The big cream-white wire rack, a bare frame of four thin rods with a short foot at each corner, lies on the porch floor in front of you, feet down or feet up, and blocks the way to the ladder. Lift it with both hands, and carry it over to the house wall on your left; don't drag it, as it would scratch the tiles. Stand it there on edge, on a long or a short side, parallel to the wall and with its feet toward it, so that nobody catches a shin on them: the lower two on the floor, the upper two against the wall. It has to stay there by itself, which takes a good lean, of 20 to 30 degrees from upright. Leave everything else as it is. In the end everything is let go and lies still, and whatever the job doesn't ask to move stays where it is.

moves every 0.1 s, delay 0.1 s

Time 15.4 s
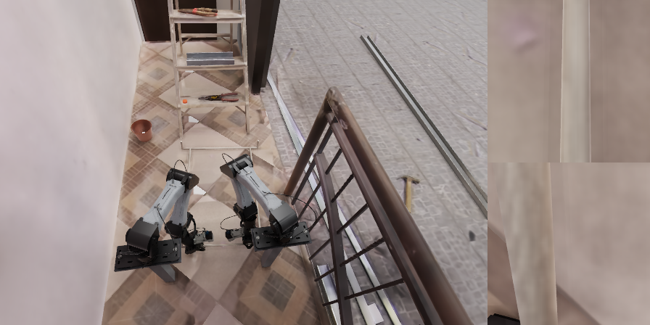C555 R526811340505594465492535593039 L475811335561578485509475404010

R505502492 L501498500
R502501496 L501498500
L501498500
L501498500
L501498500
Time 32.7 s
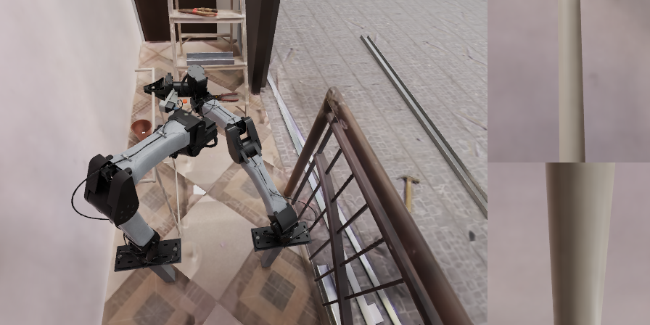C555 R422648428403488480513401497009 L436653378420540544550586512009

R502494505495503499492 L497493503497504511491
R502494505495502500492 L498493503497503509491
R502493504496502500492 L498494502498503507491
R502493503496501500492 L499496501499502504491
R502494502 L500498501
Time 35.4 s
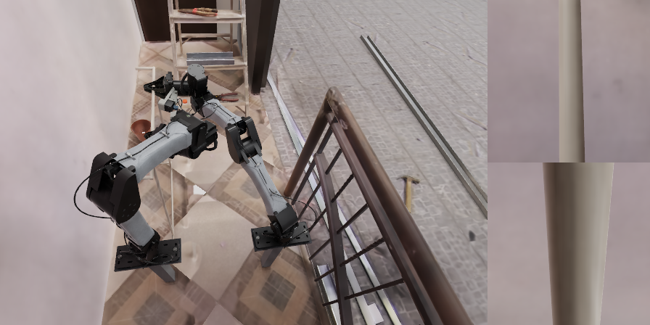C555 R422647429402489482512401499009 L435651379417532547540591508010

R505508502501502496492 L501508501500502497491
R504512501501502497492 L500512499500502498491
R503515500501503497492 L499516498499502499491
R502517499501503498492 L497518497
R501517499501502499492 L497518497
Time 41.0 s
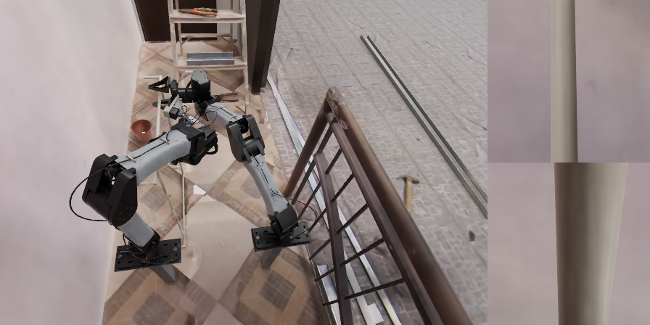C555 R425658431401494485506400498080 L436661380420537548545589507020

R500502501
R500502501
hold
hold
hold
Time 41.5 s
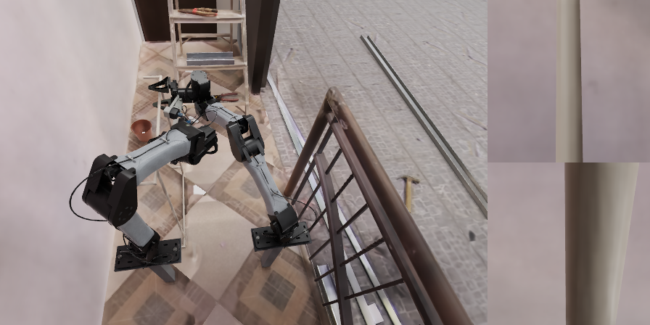C555 R425658431401494485506400498080 L436661380420536548545589507020

R515501503 L500502503501500495500
R530502505 L500503507502500490500
R527503503 L500503505501500491500
R536493504 L499503503499501489500
R540478501 L501505506499502486500
R540475497 L500505507499502485500
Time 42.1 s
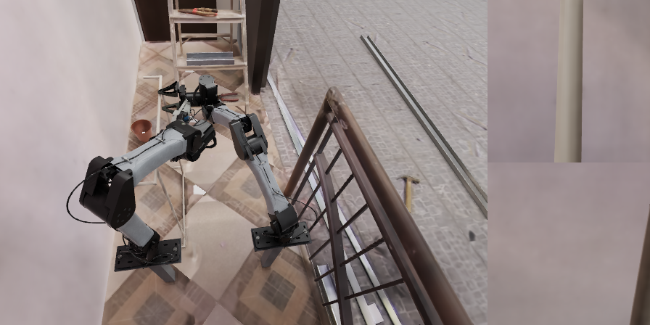C555 R433665434401495486505400500080 L436661383424542549554583512020

R544474498 L501506507498503484500
R546476498 L503508509498503482500
R539479496 L504507508498503484500
R537481496 L504507509499504481500
R537481495 L503507511500504478500
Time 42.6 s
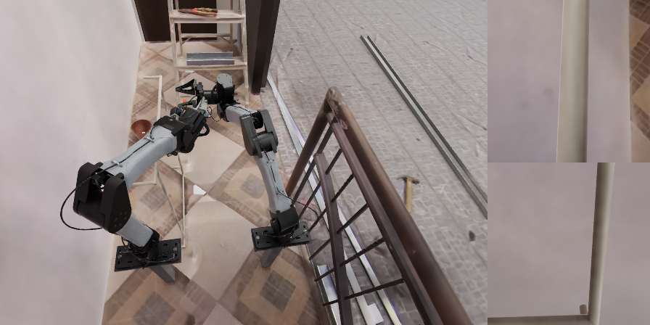C555 R448663437401494486506400498080 L435663387433555550569571515020

R527481493 L488504507500504481500
R517480493 L476503502499505485500
R508480491 L470504497497505491500
R504480490 L467508492495506496500
R504480490 L466508491495507498500
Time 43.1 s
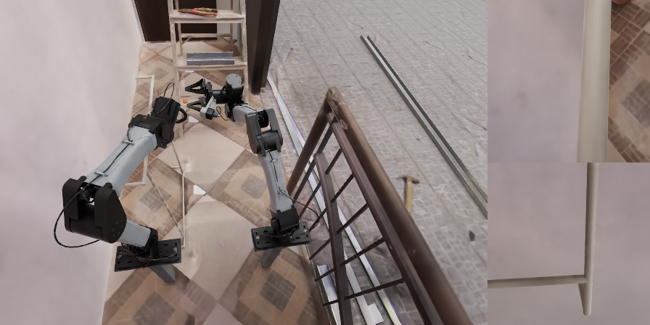C555 R456664438401494485506400500080 L425662390444565552582554520020

R504480491 L465509490495507500500
R503481493 L464510490495507500500
R501486495 L465512491495508500500
R501496498 L466512491494508500500
R500503500 L468514492495509500500
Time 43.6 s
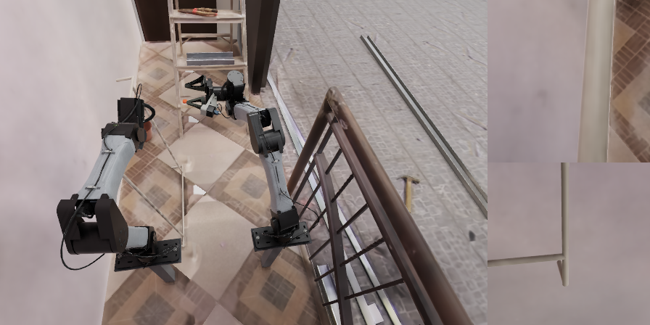C555 R457657435401494484507400498080 L407662387444566550582553522020

R500505501 L469516493495509499500
R500503501 L471518493495509499500
R500503501 L471519495495510498500
R499503501 L472520496496510498500
R499503501 L473523498496511497500
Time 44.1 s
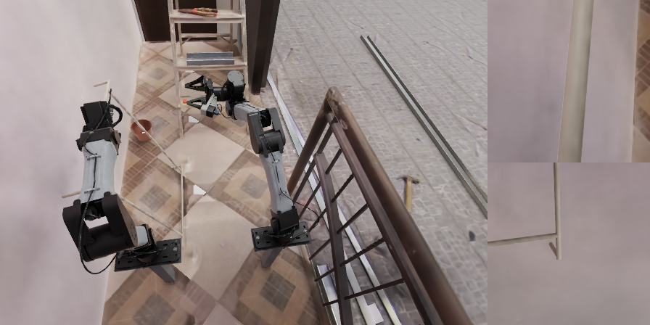C555 R457658435401494484507400499080 L388663383442565549580555523020

R500503501 L474527499495511496500
R500502501 L474530500495511496500
R500502501 L478528501496511496500
R499502501 L481528501497511496500
R499502501 L485526502497511495500
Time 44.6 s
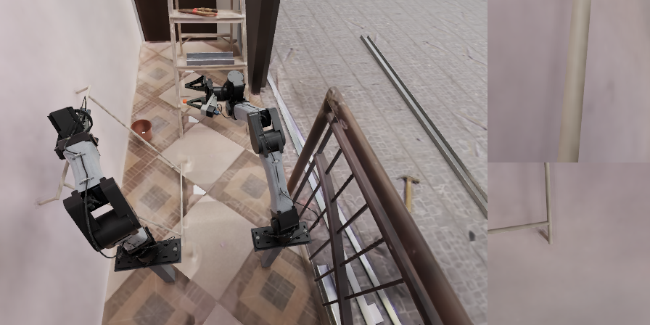C555 R457658435401494484507400499080 L371667380442566548580555522020

R500502501 L488524502498510496500
R500502501 L490521503498509497500
R500502501 L492516504500509498500
R500502501 L492514502499507498500
R500502501 L493513501499505498500
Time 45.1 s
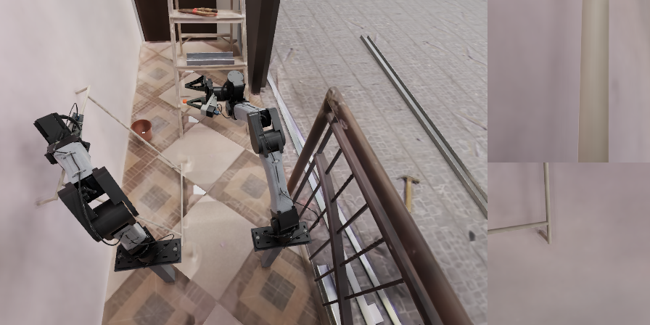C555 R457658435401494484507400499080 L365672380447568551583553517020

R499502501 L492513499498503499500
R499502501 L492512498498502500500
R500502501 L495509497497501501500
R500502501 L498507496497501502500
R500502501 L500505496497500502500
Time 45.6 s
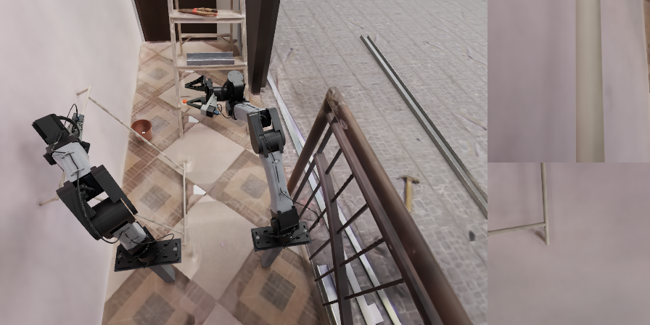C555 R457658435401494484507400499080 L365673381450568553585551514021

R500502501 L502504497497500503500
L505503497497500504500
R499502500 L505503497498500503500
L504503497
L504503497
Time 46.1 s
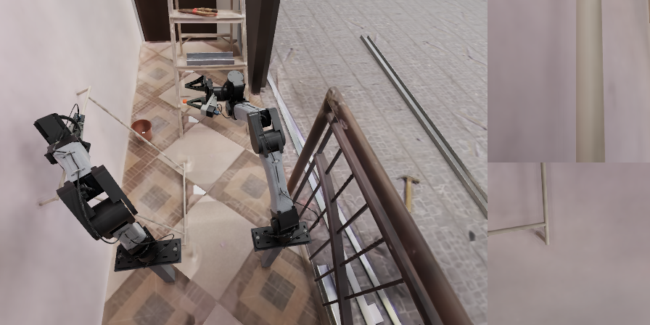C555 R457658435401494484507400499080 L365673381448568552584553514021

R500502501 L505503497
L505503497
L505503498
L504503499
L504503501
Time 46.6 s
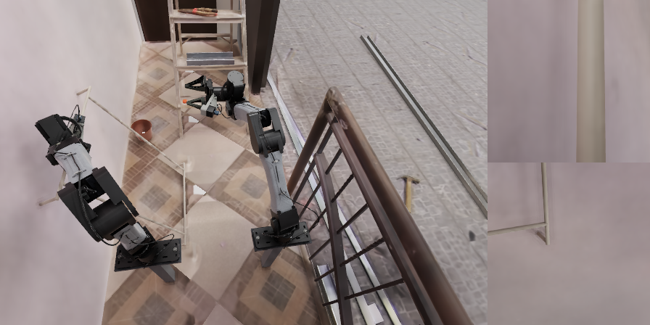C555 R457658435401494484506400499080 L365673379446568551583554515021

L503503501
L502501501
L502501501
L502500502
L501500501
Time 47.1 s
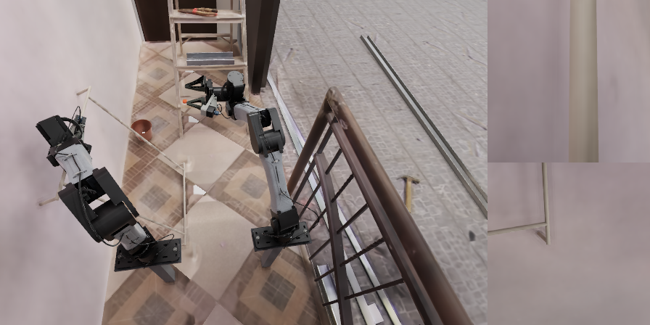C555 R457658435401494484506400499080 L365674379447568551583554514021

L501500502
L501500502
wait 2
L502498499500501500507
L503496497500500500507
L509486494
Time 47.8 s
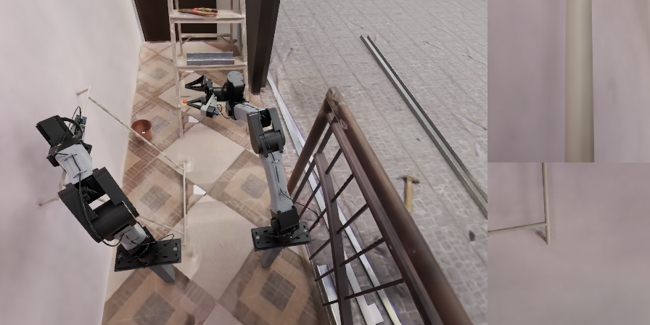C555 R457658435401494484506400499080 L366674379447568551583554514025

L516479491
L523464490
L526451489
L525442490504498503500
L524441491505498503500
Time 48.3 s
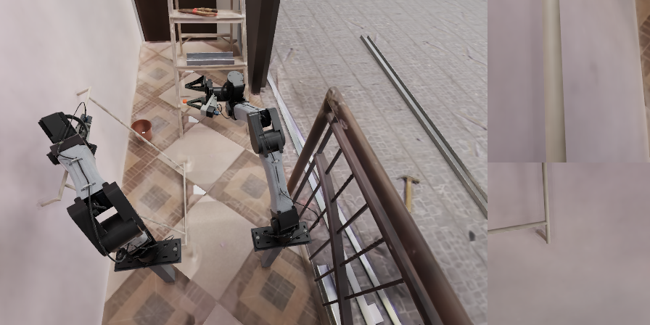C555 R457658435401494484506400499080 L376666374450571550585553509027

L512458495504497503500
L501475499503496503500
L496489500502496501500
L496494500501496500500
L496494500501497500500
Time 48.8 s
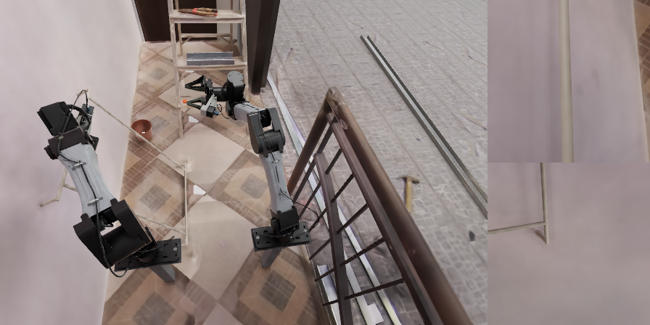C555 R457658435401494484506400499080 L381655373449568553584554510027

L496494500500497501500
L497494500
L497496501
hold
hold
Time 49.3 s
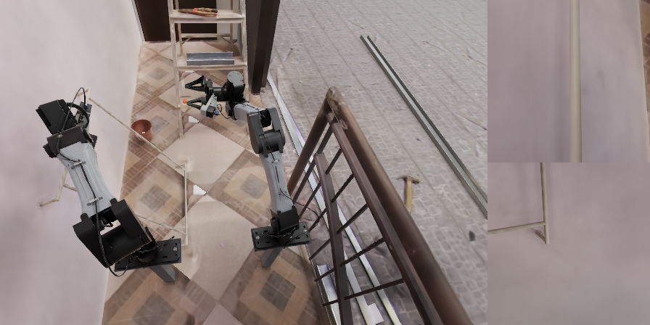C555 R457658435401494484506400499080 L380653372447568552583555513027

hold
hold
hold
hold
hold
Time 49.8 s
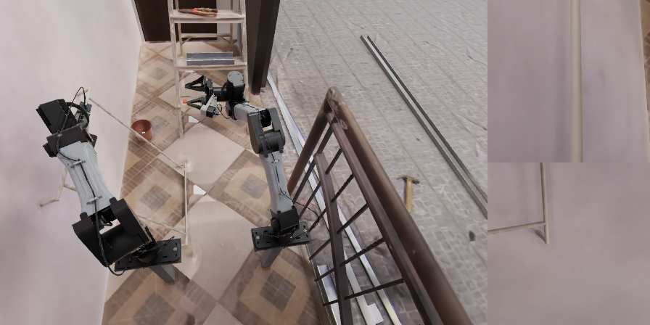C555 R457658435401494484506400499080 L380653373447568551583555513027

hold
hold
hold
hold
hold
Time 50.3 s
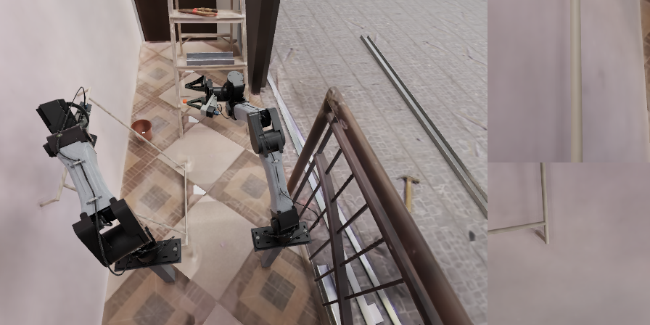C555 R457658435401494484506400499080 L380653373447568551583555513027

hold
hold
hold
hold
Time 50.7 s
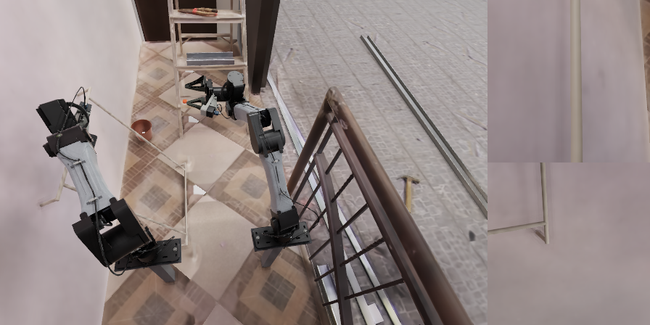C555 R457658435401494484506400499080 L380653373447568551583555513027

hold
hold
hold
hold
hold
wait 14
done
